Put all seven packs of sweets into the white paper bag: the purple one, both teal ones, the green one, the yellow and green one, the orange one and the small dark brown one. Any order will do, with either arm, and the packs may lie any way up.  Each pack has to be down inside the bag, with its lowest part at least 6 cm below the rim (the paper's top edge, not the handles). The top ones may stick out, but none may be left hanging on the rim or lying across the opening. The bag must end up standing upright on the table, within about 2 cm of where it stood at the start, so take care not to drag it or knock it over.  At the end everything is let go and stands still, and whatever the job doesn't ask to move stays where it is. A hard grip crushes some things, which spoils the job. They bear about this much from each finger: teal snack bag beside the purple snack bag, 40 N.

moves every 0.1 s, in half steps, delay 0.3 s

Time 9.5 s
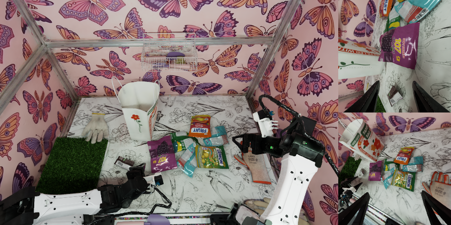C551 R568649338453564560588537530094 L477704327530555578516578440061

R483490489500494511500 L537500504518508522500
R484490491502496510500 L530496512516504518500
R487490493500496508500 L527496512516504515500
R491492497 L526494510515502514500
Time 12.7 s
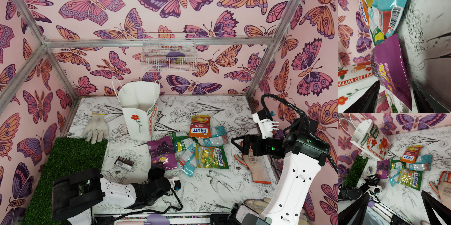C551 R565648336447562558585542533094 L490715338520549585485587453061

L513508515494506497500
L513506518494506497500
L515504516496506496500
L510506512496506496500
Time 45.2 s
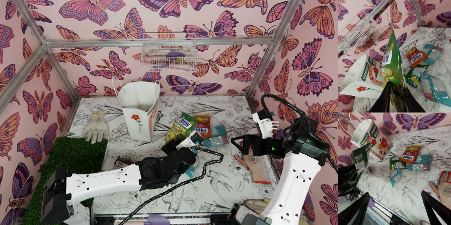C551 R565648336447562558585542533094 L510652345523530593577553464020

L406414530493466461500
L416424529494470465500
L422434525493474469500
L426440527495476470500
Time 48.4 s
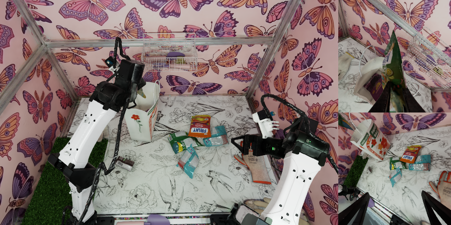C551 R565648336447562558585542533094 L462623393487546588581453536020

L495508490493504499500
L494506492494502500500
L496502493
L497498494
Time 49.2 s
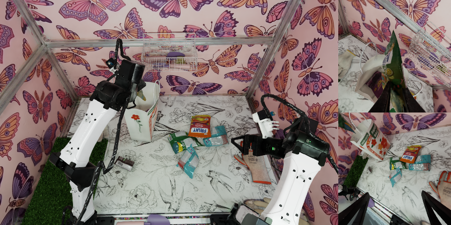C551 R565648336447562558585542533094 L462626392488550586582455537020

L499492499
L497492497
L499492499
L499492499
L499492499
L499492499
L499492499
L499494499
L500496500
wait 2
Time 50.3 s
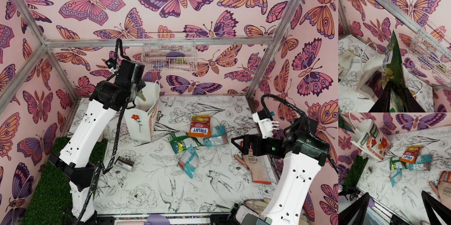C551 R565648336447562558585542533094 L462626392489549586582455537020

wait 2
L500518506492504500500
L500536511485510502500
L502554515476516502500
L508576521469520504500
L518594525466524507500
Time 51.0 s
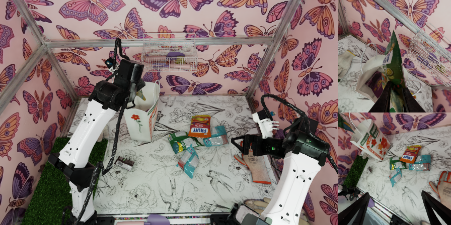C551 R565648336447562558585542533094 L461624392490549587581454536020

L527608530462526508500
L531610529464528510500
L531608529465528511500
L529592522469526510500
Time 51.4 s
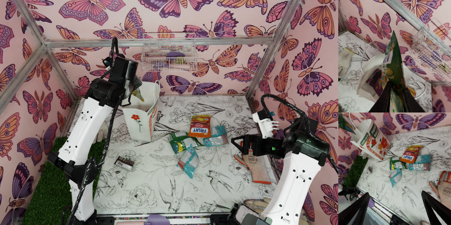C551 R565648336447562558585542533094 L460630395495556583582455535019

L526580516475526509500
L526570513478526506500
L524566509479526508500
L523568510479524508500
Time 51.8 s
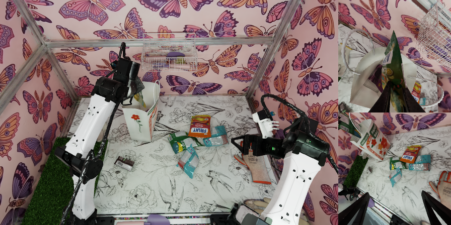C551 R565648336447562558585542533094 L463640398502565576587462531019

L524574512479524508500
L524576512478526509500
L523574510479526508500
L523574510479526508500
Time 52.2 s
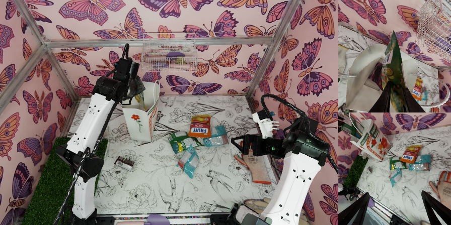C551 R565648336447562558585542533094 L464643399508568573590464524019

L523572508479526508500
L520572508479524508500
L520572508479524508500
L517570505479524508500
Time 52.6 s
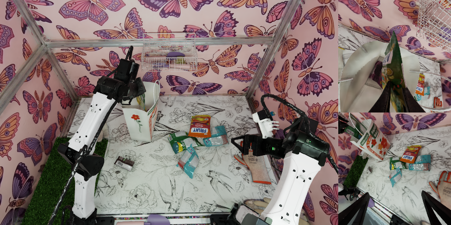C551 R565648336447562558585542533094 L466647400513571569592466518019

L517564502482524508500
L516558501483524506500
L516556501483524506500
L514562502483522506500
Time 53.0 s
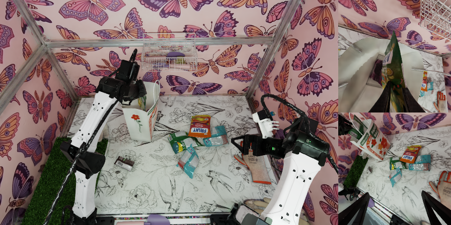C551 R565648336447562558585542533094 L467651401517574565594469512019

L514566502482522508500
L514566502482522508500
L514568502480522506500
L513570501480522506500
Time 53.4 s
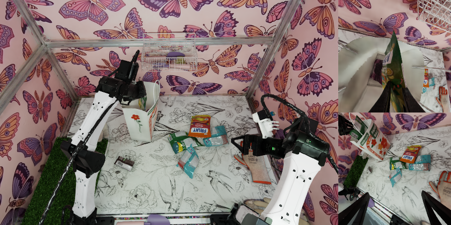C551 R565648336447562558585542533094 L468652401520575563595470505019

L511564500480522506500
L513558498483522506500
L513560498483522506500
L511560497483522506500
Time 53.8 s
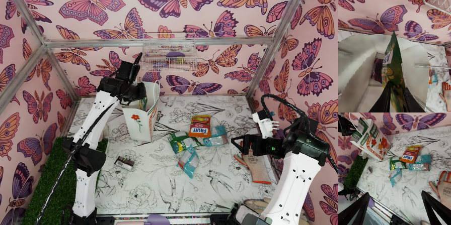C551 R565648336447562558585542533094 L468656402522577559596472500019

L511562497482522505500
L510566498482522505500
L510568498480522506500
L508566497482522505500
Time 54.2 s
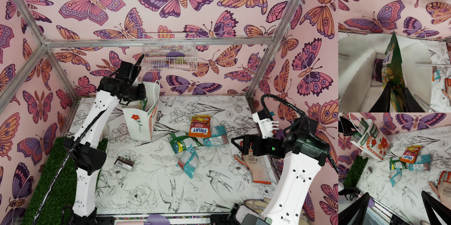C551 R565648336447562558585542533094 L468658402524578557596474494019

L508564497482522505500
L508562497483522503500
L508566497482522505500
L510566495482522505500
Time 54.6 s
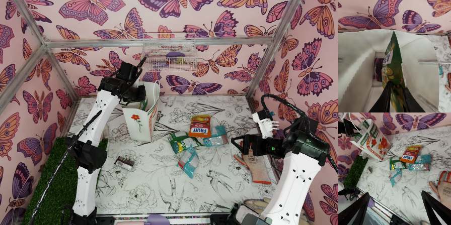C551 R565648336447562558585542533094 L468661402527580553596476488019

L508568494482522505500
L510558493483518503500
L511550491483514501500
L511548491483512501500
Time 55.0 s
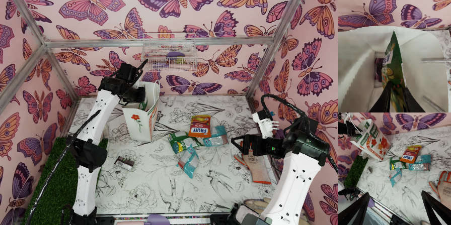C551 R565648336447562558585542533094 L468665403528582550596478482019

L512548490484510499500
L512544490484510499500
L512542490486510498500
L511534491487508499500
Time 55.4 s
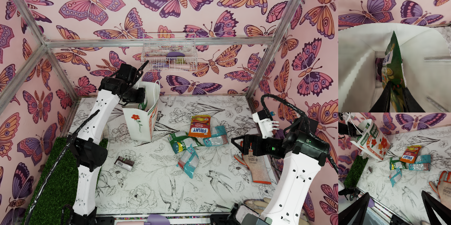C551 R565648336447562558585542533094 L467666403528582549596479480019

L508528494490506499500
L501522496493502502500
L500506497
L497496497
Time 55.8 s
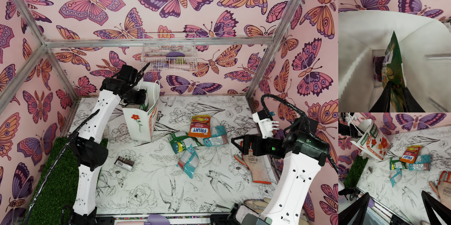C551 R565648336447562558585542533094 L469671402531585543595477478019

L497496497
L497496500
L497496500
L497494500
L497494500
L497494500
L497494500
L497494500
L499494501
L499494501
L500494500
L500494500
L500494500
L500494500
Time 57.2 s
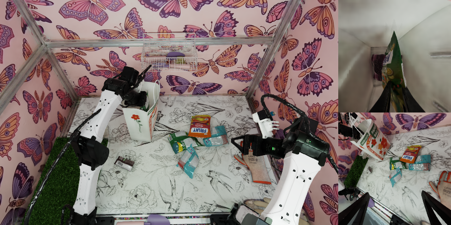C551 R565648336447562558585542533094 L469672402531586542595477478019

L500494500501500499522
L500494500501500499522
L500494500501500499514
L500494500
L500494500
L500496500
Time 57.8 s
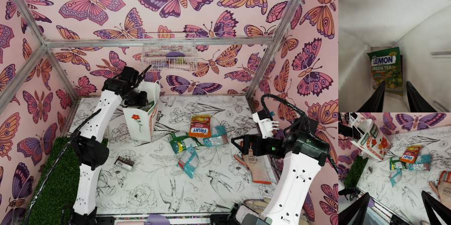C551 R565648336447562558585542533094 L469672402531585542595477478040

L500488500504500498500
L500478500508502500500
L499464499513504501500
L499460499513504501500
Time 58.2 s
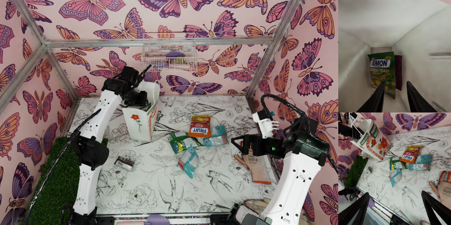C551 R565648336447562558585542533094 L469671402531585542595477477040

L498450490517506502500
L497436486520508502500
L497412462523508502500
L502396445524508501500
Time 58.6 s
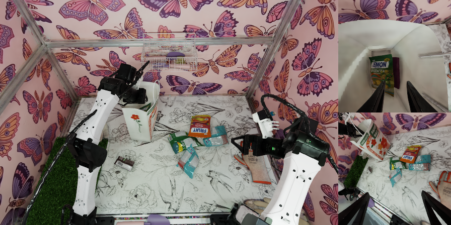C551 R565648336447562558585542533094 L469662401533580549594477475040

L509420429518508501500
L518448424511508502500
L524476427504506504500
L523496458
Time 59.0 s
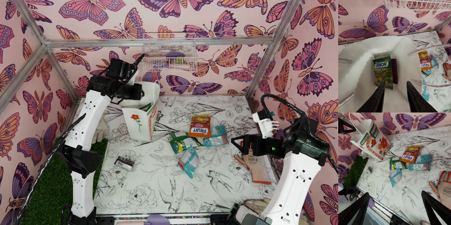C551 R565648336447562558585542533094 L467645394536573559593478470040

L524514460503500503500
L527526451503498503500
L526526442503498503500
L533514444511498497500
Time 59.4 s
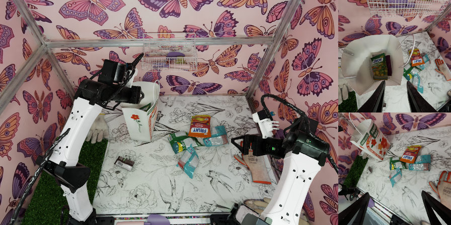C551 R565648336447562558585542533094 L470638382538570561592480466040

L533520446514496497500
L528534458511494497500
L536542465510496498500
L540550472511496497500
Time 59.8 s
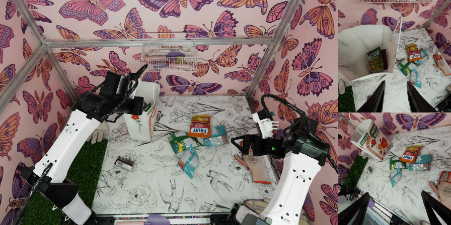C551 R565648336447562558585542533094 L473641368538569561591482464040

L543562466510496498500
L535546480507496498500
L535542486507496498500
L542548487507496498500
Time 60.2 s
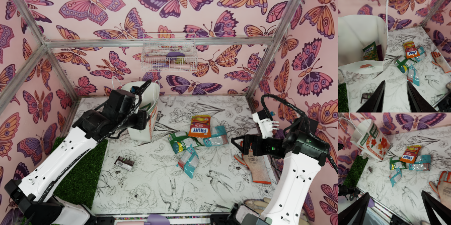C551 R565648336447562558585542533094 L478648358539567563591483462040

L546570474504498501500
L542560479
L543558486503498503500
L546558488503498503500
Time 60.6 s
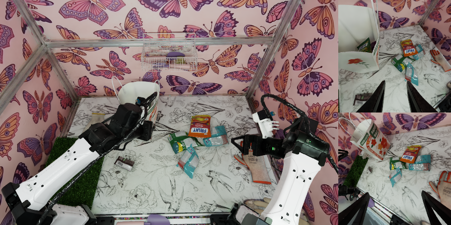C551 R565648336447562558585542533094 L485656351541565564590483459040

L553574481500498506500
L545568484499498507500
L546574491497498509500
L551584495498496511500
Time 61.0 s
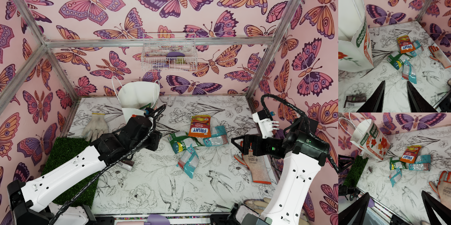C551 R565648336447562558585542533094 L491662347543564564589484457040

L559598489495498514500
L549588491495498514500
L546588491496498513500
L546588494499496513500
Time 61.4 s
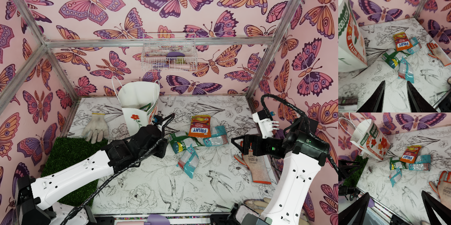C551 R565648336447562558585542533094 L498668344542565563589486456040

L555600491498496514500
L545592493498498514500
L541594494498496514500
L541592497501494514500
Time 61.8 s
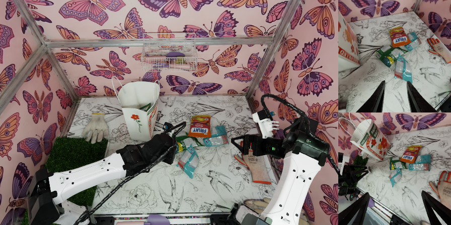C551 R565648336447562558585542533094 L507678341541568561588488454040

L549604497501494514500
L539592496501496514500
L537584501502496513500
L533572509505494510500
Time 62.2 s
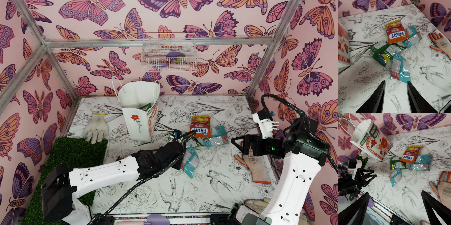C551 R565648336447562558585542533094 L514689340538570561589492454040

L534574510505492510500
L531574507505494510500
L521554506503494508500
L516546509504494507500
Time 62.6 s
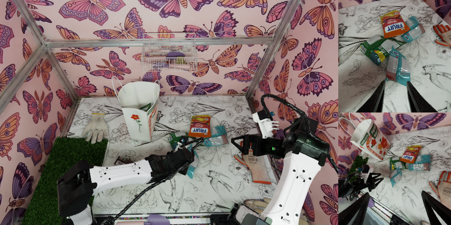C551 R565648336447562558585542533094 L518698340535571561589495455040

L515542511504494507500
L512546511504494507500
L509552508503494511500
L507550507503496511500
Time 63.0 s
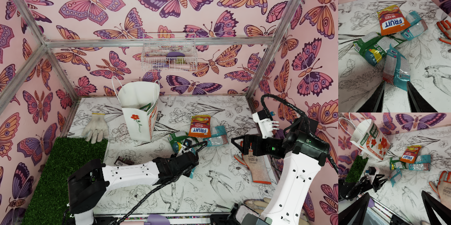C551 R565648336447562558585542533094 L521701341534570563590496456040

L509550505502496510500
L509548505502496510500
L507546504502496510500
L503542503502496510500
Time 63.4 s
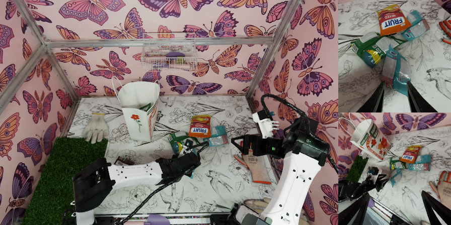C551 R565648336447562558585542533094 L522704342533570563590497457040

L501536501503496508500
L500534500503496508500
L500536500502496510500
L499538499502498510500
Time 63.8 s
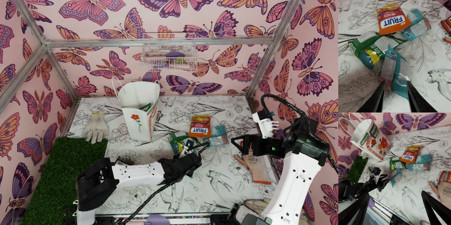C551 R565648336447562558585542533094 L523705343532570564590497457040

L496534499500498508500
L496520499
L496506502
L497504500
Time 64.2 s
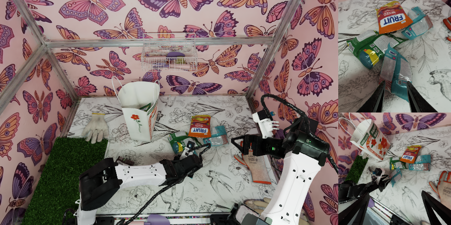C551 R565648336447562558585542533094 L523709342530570565591501458040

L497504500
L497506497
L497506497
L497506497
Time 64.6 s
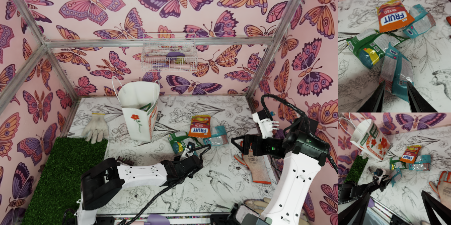C551 R565648336447562558585542533094 L523709343529570565591501458040

L497506497
L497506497
L497506497
L497506497
L497504500
L499502499
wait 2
L500500500499500501540
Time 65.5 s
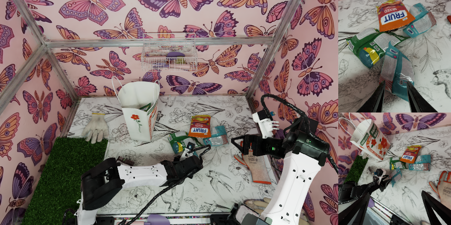C551 R565648336447562558585542533094 L523710343529570565591501458040

L500500500499500501540
L500500500499500501535
L500500500500500500515
L500498500500500500508
hold
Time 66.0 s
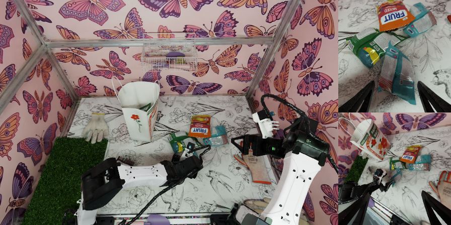C551 R565648336447562558585542533094 L523710342529570565591501458086

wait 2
L506518508500502500500
L512536517500504500500
L513536515
L518536516500506497500
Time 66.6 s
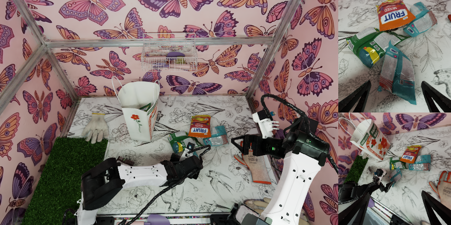C551 R565648336447562558585542533094 L523710342528570565591502458093

L518526522500506494500
L519524523501504493500
L516522521501504496500
L516518515501504496500
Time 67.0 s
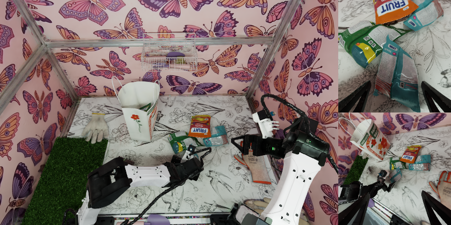C551 R565648336447562558585542533094 L524717344528571564591503458093

L519510515503504494500
L518506516501504493500
L519506518501504493500
L516506518500504494500
